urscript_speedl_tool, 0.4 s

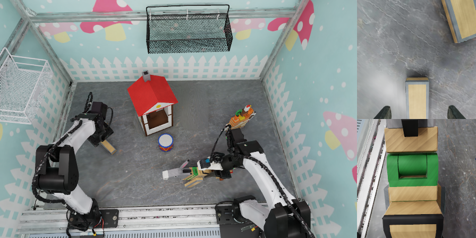R 127 857 258, -66 74 -11, -18 -2 98, 31. L -351 931 441, -18 97 17, 67 -1 74, 59. Camera 986, 1 86 51, 100 -2 0

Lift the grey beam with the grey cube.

speedl(in_tool([0.000, 0.000, 0.001, 0.00, -0.01, 0.00]), a=5) # right
rq_move(255) # right
speedl(in_tool([0.000, 0.001, -0.002, 0.00, -0.01, 0.00]), a=5) # left
rq_move(92) # left
